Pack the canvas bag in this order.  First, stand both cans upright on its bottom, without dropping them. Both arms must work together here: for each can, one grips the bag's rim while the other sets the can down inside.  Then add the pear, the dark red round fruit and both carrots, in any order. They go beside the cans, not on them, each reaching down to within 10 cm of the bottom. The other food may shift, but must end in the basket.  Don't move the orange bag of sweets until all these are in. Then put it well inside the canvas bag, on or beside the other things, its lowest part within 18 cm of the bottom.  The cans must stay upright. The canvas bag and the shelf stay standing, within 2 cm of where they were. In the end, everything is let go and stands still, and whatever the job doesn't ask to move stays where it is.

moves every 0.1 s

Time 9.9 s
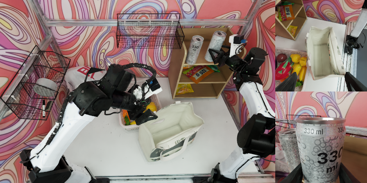C550 R594611411446494584584499554056 L511618329573565524532499405082

R469516433498489500490
R455523443497488501490
R446529451495487501490
R439532459493487502490
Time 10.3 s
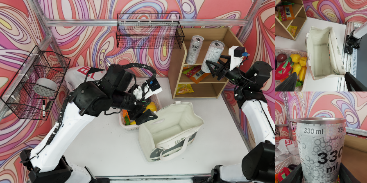C550 R579609388436491576577495564056 L511618329573565524532499405082

R438533464492488502490
R439533467492489502490
R441533471491491501490
R444534473490492501490
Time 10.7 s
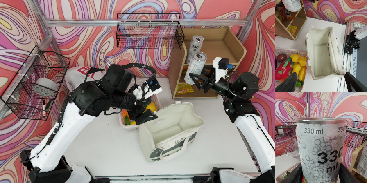C550 R556610370422489562563493578056 L511618329573565524532499405082

R445536474490492500490
R448542472488491499490
R449546470488490498490
R455552466488487497490
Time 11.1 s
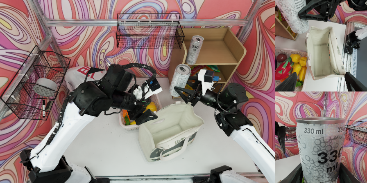C550 R537612353412488547548494588056 L511618329573565524532499405082

R459558463489485496490
R467564465490485495490
R471566467492485495490
R478559475494487496490
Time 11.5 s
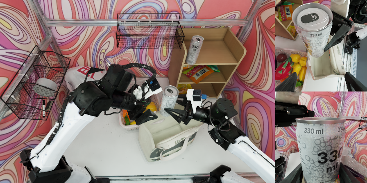C550 R527626338405492531531498595056 L511618329573565524532499405082

R483552482495489497490
R489537493496494497490
R493525499497497498490
R495519503497499498490
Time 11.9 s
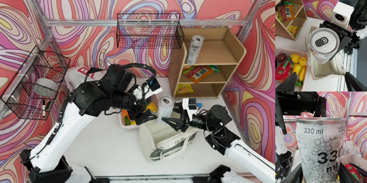C550 R525632333403492524524497597056 L511618329573565524532499405082

R496519505496499498490
R495523506495500497490
R495525507493500496490
R495524507493500496490
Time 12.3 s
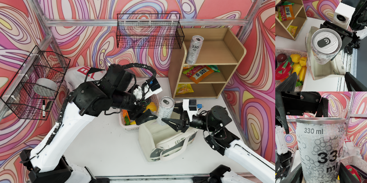C550 R525633333403492523523497597056 L511618329573565524532499405082

R496519506494500497490
R498512503496500498490
R499504501
hold
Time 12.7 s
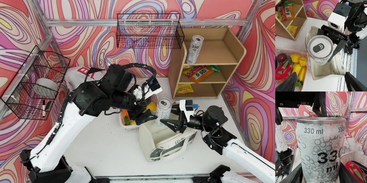C550 R524637334403495523523500597056 L511618329573565524532499405082

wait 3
L511506504
L523512508500501500500
L531512511500501500495
L533513514499500501495
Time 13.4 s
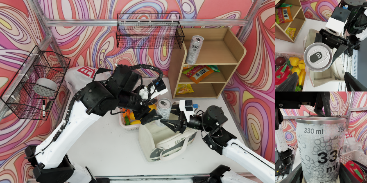C550 R524637334403495523523501597056 L518620330573565522530500404079

L530509514499499501493
R501498501 L527500512501498499495
R501498501 L516494508502498497500
R500498501 L507493504502498497500
